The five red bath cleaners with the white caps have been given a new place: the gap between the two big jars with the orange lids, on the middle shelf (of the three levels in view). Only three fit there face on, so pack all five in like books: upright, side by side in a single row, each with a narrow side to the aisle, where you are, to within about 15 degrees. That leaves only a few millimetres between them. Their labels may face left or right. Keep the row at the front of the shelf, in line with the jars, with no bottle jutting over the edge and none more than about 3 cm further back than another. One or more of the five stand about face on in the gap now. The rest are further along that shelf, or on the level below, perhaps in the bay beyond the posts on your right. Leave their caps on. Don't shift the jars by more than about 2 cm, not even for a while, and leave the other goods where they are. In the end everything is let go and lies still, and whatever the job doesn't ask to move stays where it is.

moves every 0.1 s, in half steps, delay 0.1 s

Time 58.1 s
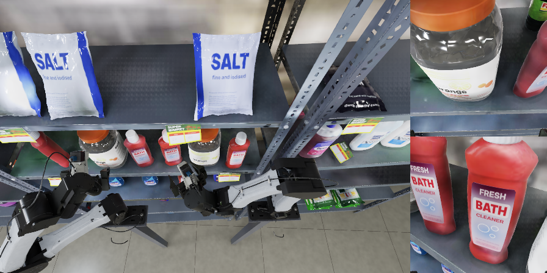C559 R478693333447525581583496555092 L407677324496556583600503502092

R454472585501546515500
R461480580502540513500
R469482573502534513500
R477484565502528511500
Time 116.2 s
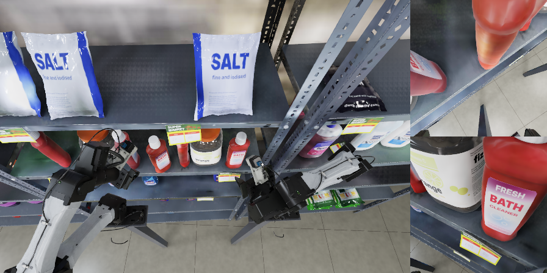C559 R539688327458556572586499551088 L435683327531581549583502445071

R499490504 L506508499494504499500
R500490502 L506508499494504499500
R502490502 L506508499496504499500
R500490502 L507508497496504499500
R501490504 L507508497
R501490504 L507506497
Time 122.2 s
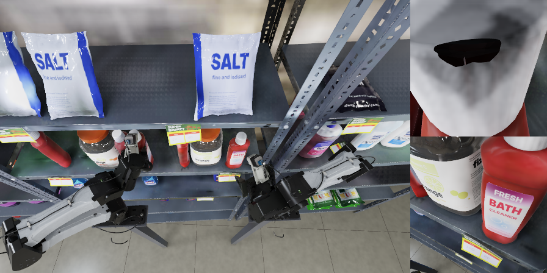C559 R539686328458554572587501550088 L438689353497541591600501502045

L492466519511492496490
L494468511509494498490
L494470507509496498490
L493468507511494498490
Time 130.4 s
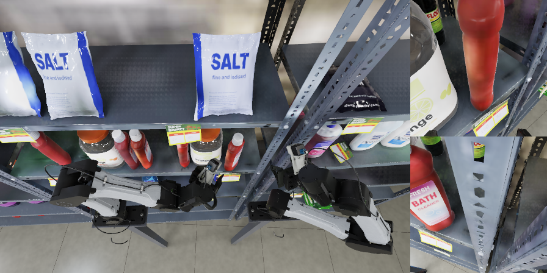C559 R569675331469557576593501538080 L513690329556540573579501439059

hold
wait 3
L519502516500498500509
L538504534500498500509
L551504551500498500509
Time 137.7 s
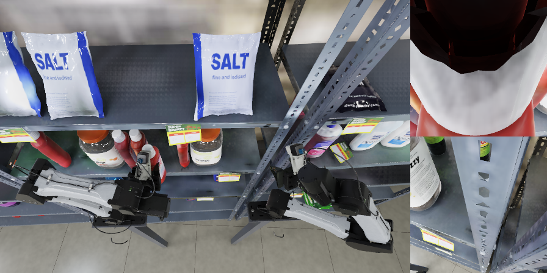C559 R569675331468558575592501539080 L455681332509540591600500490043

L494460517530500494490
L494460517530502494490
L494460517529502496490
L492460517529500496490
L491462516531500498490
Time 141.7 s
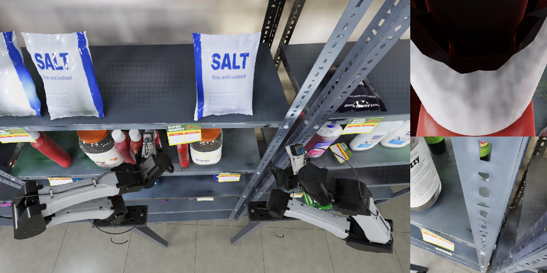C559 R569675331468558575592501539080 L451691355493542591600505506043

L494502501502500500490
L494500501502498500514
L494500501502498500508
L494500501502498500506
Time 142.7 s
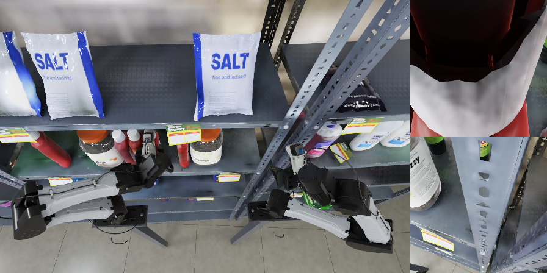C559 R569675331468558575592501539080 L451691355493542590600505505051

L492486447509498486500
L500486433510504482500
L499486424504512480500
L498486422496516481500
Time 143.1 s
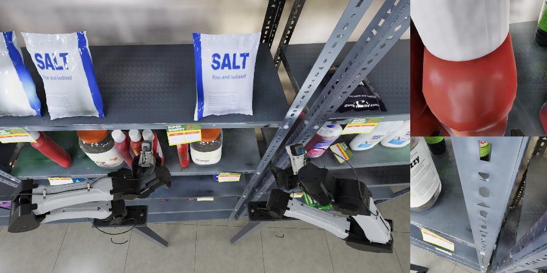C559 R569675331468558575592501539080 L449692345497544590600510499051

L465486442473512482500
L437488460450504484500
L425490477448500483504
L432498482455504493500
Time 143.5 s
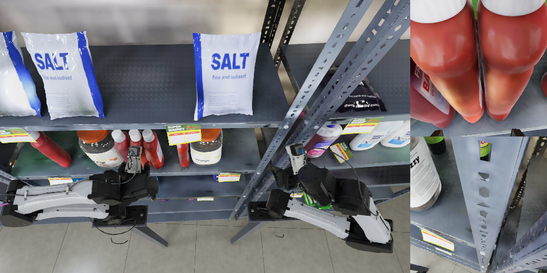C559 R569675331468558575592501539080 L440689337502556583600503495051

L444506482465510501505
L453504482473514505500
L463502482481514504500
L470498486487514503500
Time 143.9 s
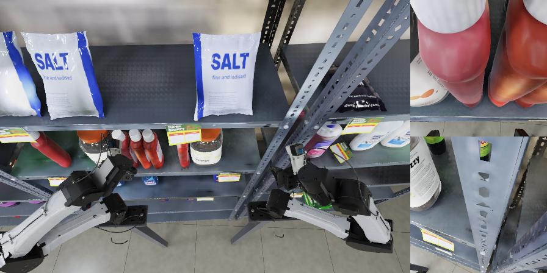C559 R569675331468558575592501539080 L424688336496569572600499506056

L474498489491514504500
L475496491493512505500
L480496496497514505505
L482496498499514506505
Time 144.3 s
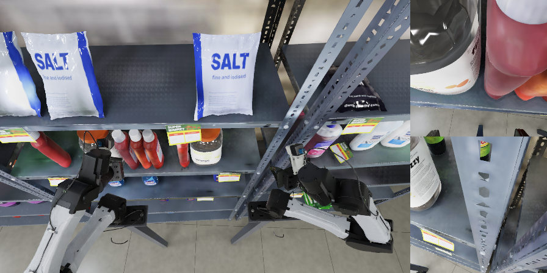C559 R569675331468558575592501539080 L415688334489573567599503513058

L479500502499514504505
L479506504499514504500
L480512506500516502500
L482522507498518502500
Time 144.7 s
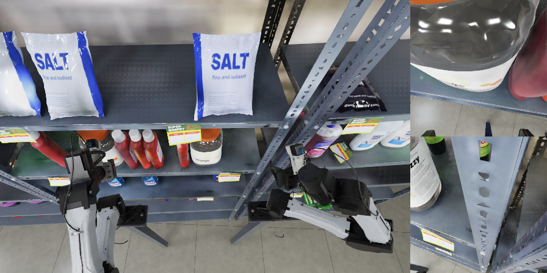C559 R569675331468558575592501539080 L406688332481574565597506522062

L476524509500516500500
L473524511504516499500
L465524511512516500505
L461522512518518502505
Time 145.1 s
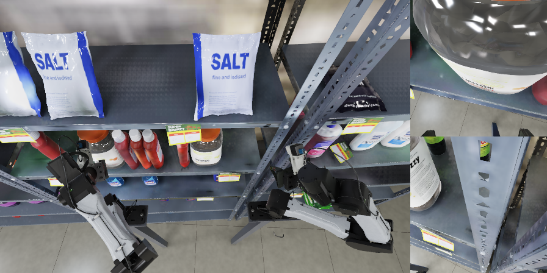C559 R569675331468558575592501539080 L397690331475573564596508528065

L450520514528520502506
L442518515536522501500
L425516509553518503500
L413512507566514505500
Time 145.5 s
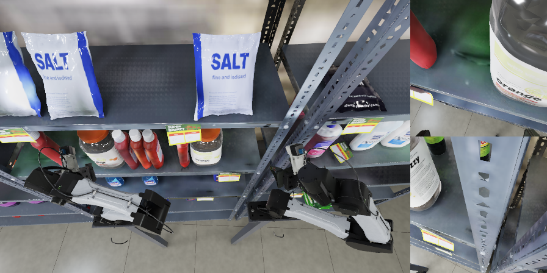C559 R569675331468558575592501539080 L384692329472567569594506532070

L409508504575508503500
L416504503580504498500
L441502519567502493500
L469502532554502487500
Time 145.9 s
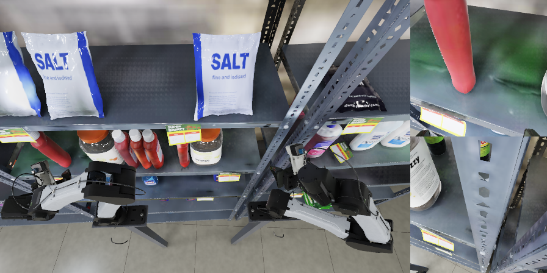C559 R569675331468558575592501539080 L362697326467542584593502536070

L497498536536502483500
L512506533522502480500
L512498523515504485500
L507490514512506490500
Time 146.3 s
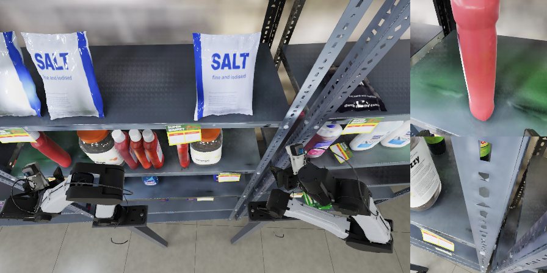C559 R569675331468558575592501539080 L355695329463528588592502538070

L508492510509506494500
L508492510509508496500
L508492510509508498500
L510490510509508498500
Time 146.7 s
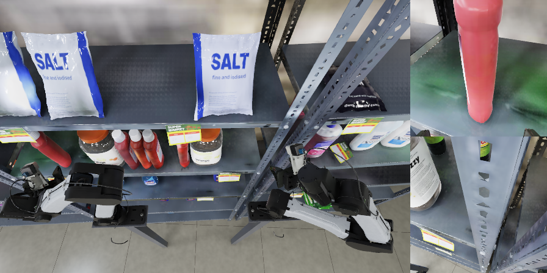C559 R569675331468558575592501539080 L355695329463528589592500538070

L510490510506506499500
L510490510506506499500
L508490510506506499500
L509490508506506499500
L509490508506506499500
L511490508506506499500
L510490510506506499500
L510490510506506499500
L510490510506506499500
L511490508506506499500
L511490508506506499500
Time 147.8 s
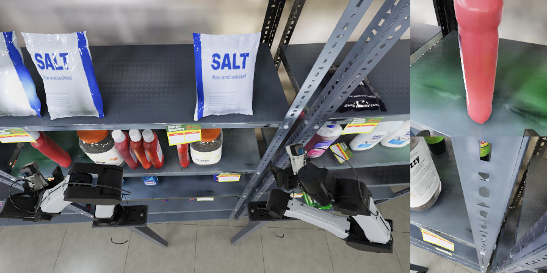C559 R569675331468558575592501539080 L355695329464528589592499538070

L511490508506506499500
L510490510506508499500
L510490510506508499500
L510490510506506499500
L510490510506506499500
L510490510506506499500
L511490508506506499500
L511490508506506499500
L511490508506506499500
L510490510506508499500
L505502524504496491500
L501514535504486482500
L497526556505482475500
L492538570507478467500
L477522573506480473500
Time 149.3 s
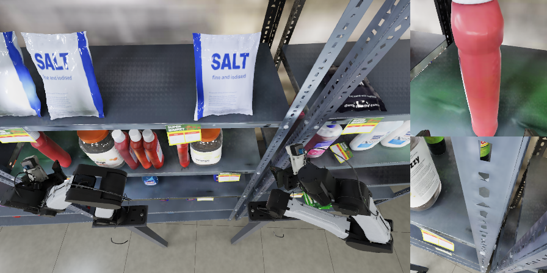C559 R569675331468558575592501539080 L352692336460525588591505540070

L468514567504480478500
L466512554503484484500
L467504550504486491500
L473500543503490495500
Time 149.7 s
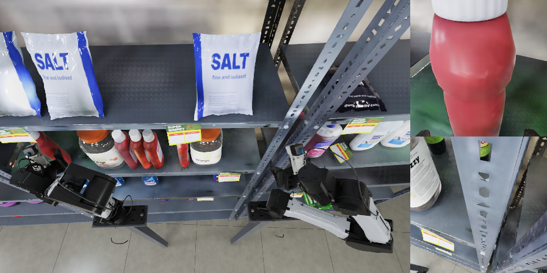C559 R569675331468558575592501539080 L347694348456526586589499546070

L478498538503494495500
L483498533503496496500
L488494530
L492496519
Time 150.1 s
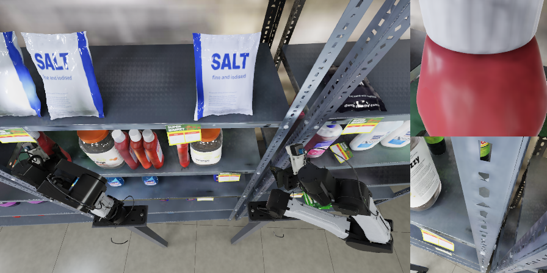C559 R569675331468558575592501539080 L345695353455526585588498548070

L494498509500498500500
L497498505500500500460
L499496506502500500460
L501496506502502500460
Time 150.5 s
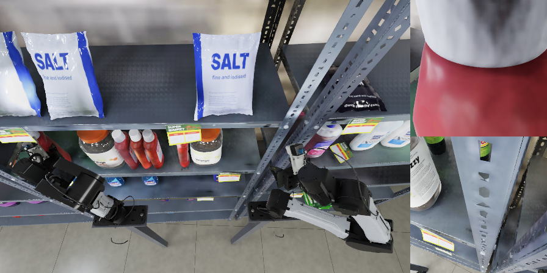C559 R569675331468558575592501539080 L344695353454527585587498548047

L501496506502500500460
L501496506502500500460
L501496506500500500460
L496478509505502507490
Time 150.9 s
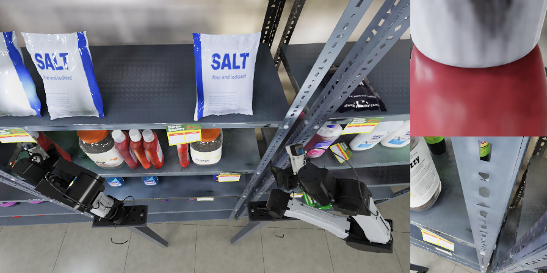C559 R569675331468558575592501539080 L344695353454527585587498548044

L494458511507502514490
L500434512509506516490
L507412514510510520490
L518402500510514520490
L531392488512520523490
L543408470511520525490
L552428457511518527490
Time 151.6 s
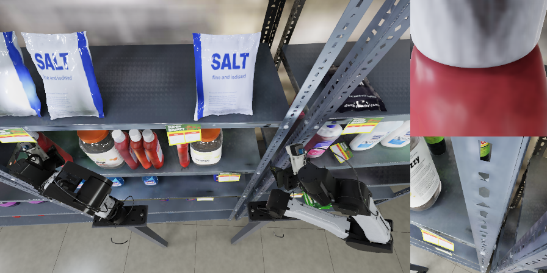C559 R569675331468558575592501539080 L347692349456529585588495547044

L557444459505508534490
L564468464499502535490
L566476479497500534490
L559472483496496538490
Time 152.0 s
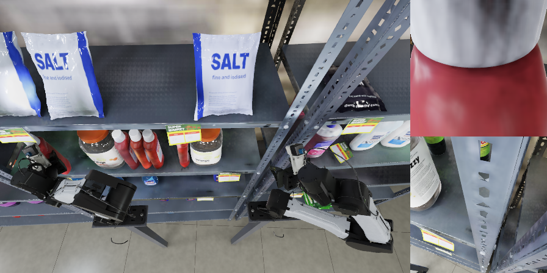C559 R569675331468558575592501539080 L355688342451524584587506549044

L550468486496492538490
L544470486495488534490
L541468488496484528490
L537468487499480526490
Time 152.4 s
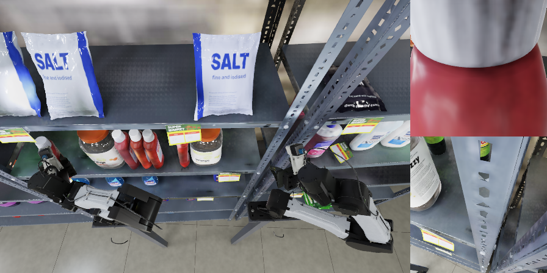C559 R569675331468558575592501539080 L362688339443522579582517554044

L543444478504472519490
L549426469510464512490
L555414458514462503490
L551390449520460500490
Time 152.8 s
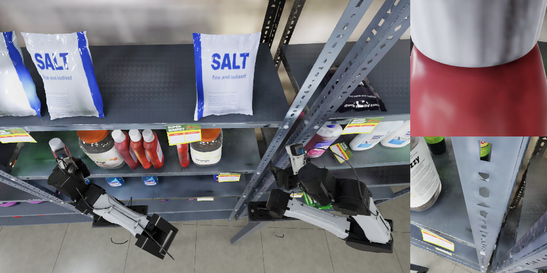C559 R569675331468558575592501539080 L373691337437530572578520560044

L549368439525466499490
L551364433529470496490
L554358427531486496490
L558354428533500497490
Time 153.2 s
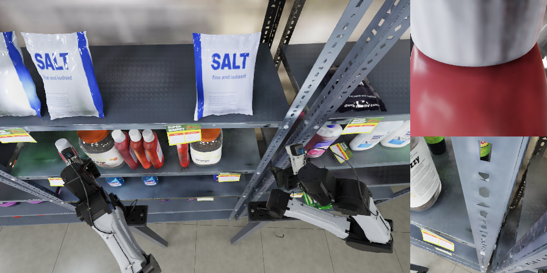C559 R569675331468558575592501539080 L389681330439539569578514561044

L551348433536522503490
L557352450535546507490
L546378466531558506490
L535406477525560505490
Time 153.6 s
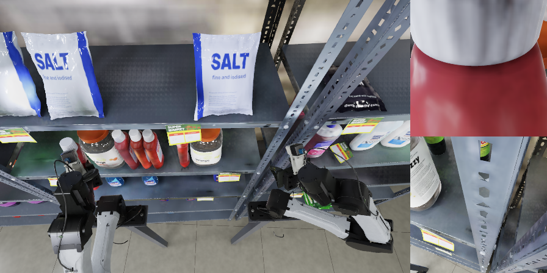C559 R569675331468558575592501539080 L400665323458534584591512541044

L540436496520570502490
L544452505515572497490
L551468510512568492490
L558476518511566488490
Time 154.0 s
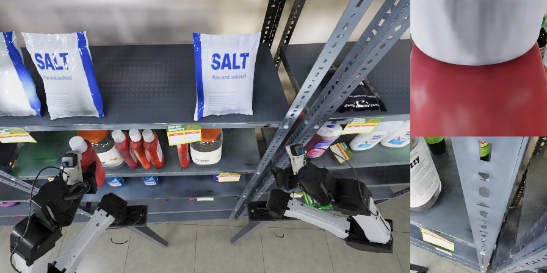C559 R569675331468558575592501539080 L411660323505531595598514490044

L579494522506566483490
L599510526500566480490
L615530528497550477490
L621540525493536474490
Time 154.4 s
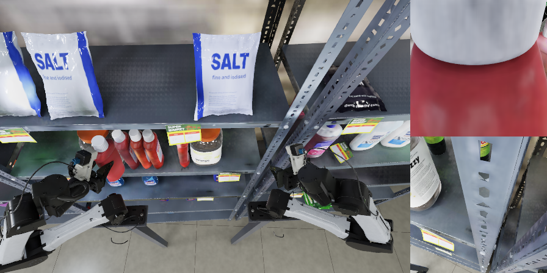C559 R569675331468558575592501539080 L426662326543531584587511451044

L612546521495512474490
L606548522495494476490
L589550524498474479490
L581552523502466480490
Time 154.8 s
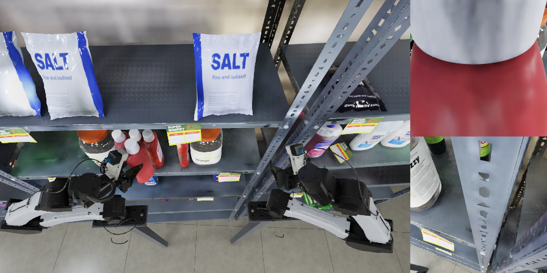C559 R569675331468558575592501539080 L451673328560531574577502436044

L557540530509450477490
L540534535514442480490
L521522535515446487490
L503510533512452490490
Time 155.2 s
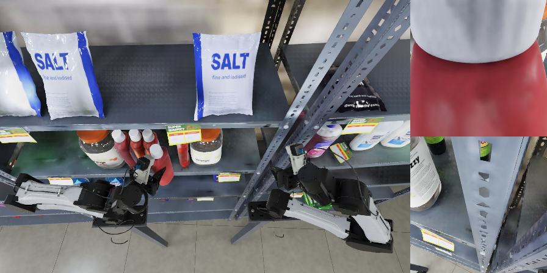C559 R569675331468558575592501539080 L463682330549527583586500449044

L486492528511464488490
L480480520509474484490
L476472516510480482490
L479476514509482486490
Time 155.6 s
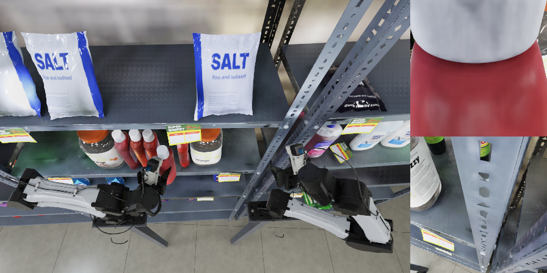C559 R569675331468558575592501539080 L466685332540527588591503458044

L479476512509484486490
L481478512509484486490
L481478512509484487490
L479480512509484487490
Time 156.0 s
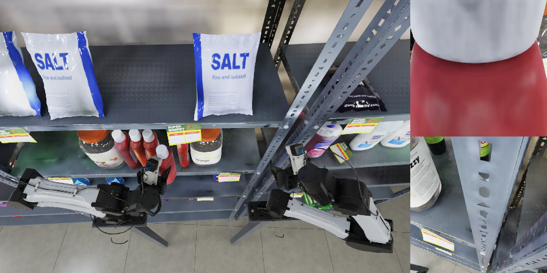C559 R569675331468558575592501539080 L466685332539526588591502459044

L479480512508484489490
L479480512508484489490
L479480512508484489490
L479480512508484489490
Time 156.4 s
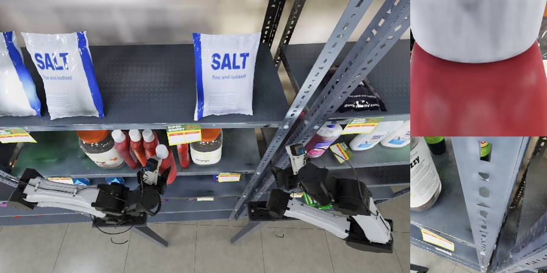C559 R569675331468558575592501539080 L466685332539526588591501459044

L484484509508496491490
L489488506506506493490
L487492514507504493490
L487496522507498495490
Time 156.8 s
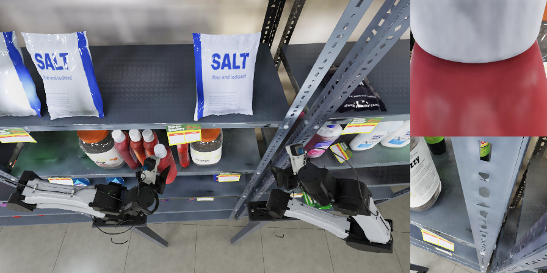C559 R569675331468558575592501539080 L465684333543524587590497457044

L485488532507478493490
L482474537508462491490
L484474538507456487490
L484470540508454483490
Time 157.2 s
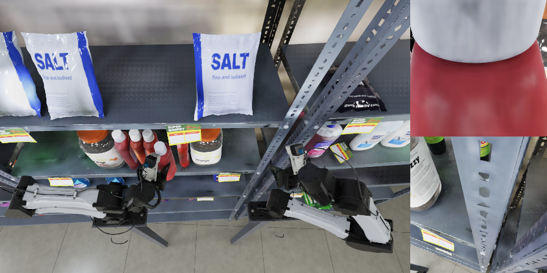C559 R569675331468558575592501539080 L464688337532526591594505465044

L486456540511454474490
L487450542514454472490
L485454544515454477490
L484458546515454478490
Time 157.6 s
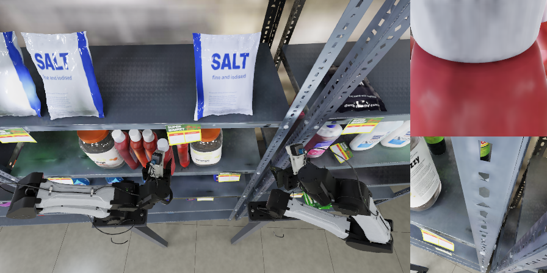C559 R569675331468558575592501539080 L464691343517525595598504481044

L487456544515458478490
L487454542517462479490
L488452540516464481490
L488454538515466485490
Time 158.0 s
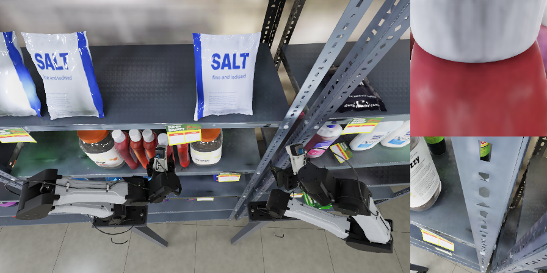C559 R569675331468558575592501539080 L464692348505525597600504494044

L495458536515474487490
L499462533513482486490
L496464528512484490490
L495468525509486494490
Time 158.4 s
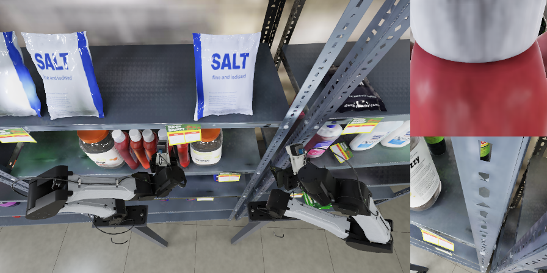C559 R569675331468558575592501539080 L464693354497525597600502503044

L496466518510488492490
L498460512512490490490
L500456508513492488490
L498458508512490490490
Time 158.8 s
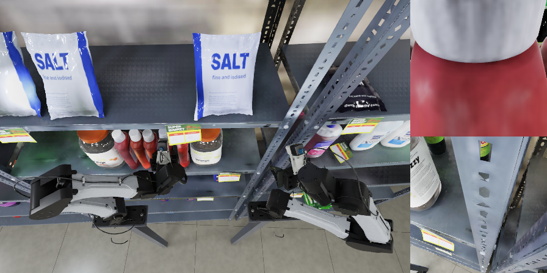C559 R569675331468558575592501539080 L464694355496525597600502503044

L494460507512490490490
L494458507512490490490
L494460507512490490490
L495460505512490490490
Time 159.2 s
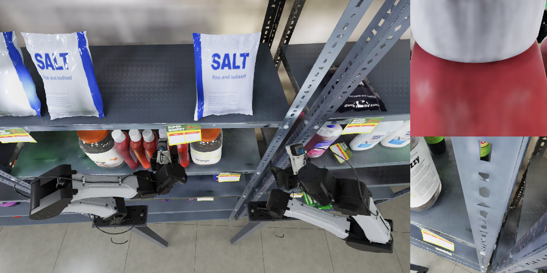C559 R569675331468558575592501539080 L464693355496525597600502503044

L491470504512488492490
L487482503511488496490
L485490503509488498490
L484496501508490500490
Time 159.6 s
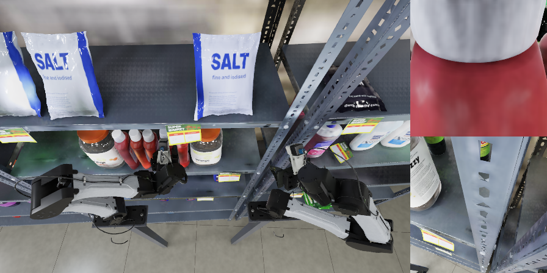C559 R569675331468558575592501539080 L464694355496525597600503503044

L492502500504494499490
L500510498500500500490
L498508498500500500514
L498508498500500500508
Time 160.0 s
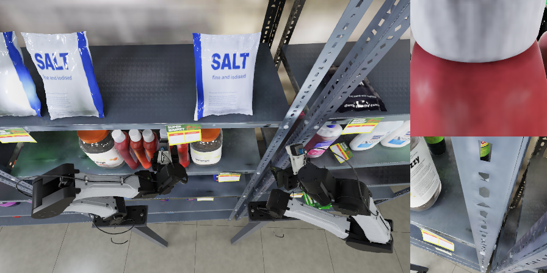C559 R569675331468558575592501539080 L465694356496525597600503503044

L498508498500500500506
L498508498
L498510498
L498508498
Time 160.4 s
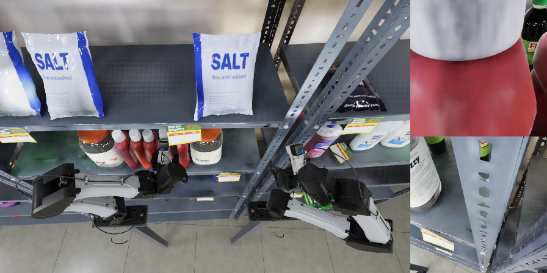C559 R569675331468558575592501539080 L465694356496525597600503503052

L498510498
L497502483501500494500
L499496467502500488500
L497494444503506484500
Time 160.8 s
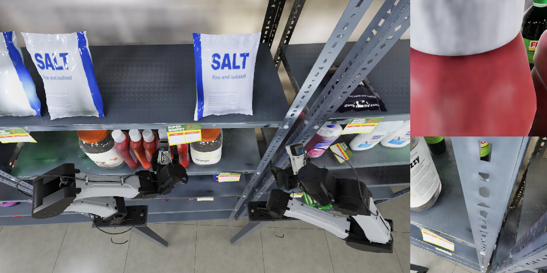C559 R569675331468558575592501539080 L464695355496526597600505503052

L502486431505508476500
L501484425502512478500
L503482425499514475500
L509470426490518471500
